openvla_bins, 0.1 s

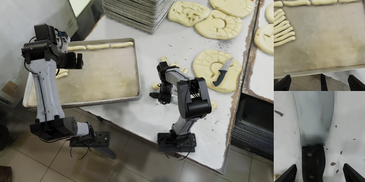R 165 38 982, 7 50 86, -22 85 -47, 77. L -295 -124 752, 2 -1 100, 100 0 -2, 94. Camera 925, -1 -46 -89

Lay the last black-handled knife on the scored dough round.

128 129 130 128 128 127 177 128 128 128 128 128 128 255
